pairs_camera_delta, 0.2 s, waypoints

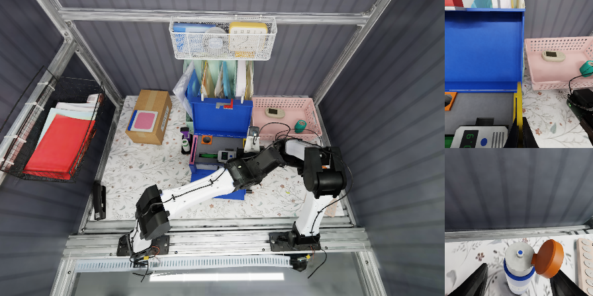R 434 81 842, 95 20 25, -7 88 -46, 65. L 104 -16 716, 6 -56 82, 100 6 -3, 5. Camera 850, 1 -46 -89

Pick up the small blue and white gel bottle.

R: position x=+4 y=+1 z=+10 rotation rx=-0.4 ry=+0.5 rz=-3.1 grip=+1 | L: position x=-4 y=-1 z=+4 rotation rx=-0.1 ry=-0.5 rz=-0.3 grip=-5
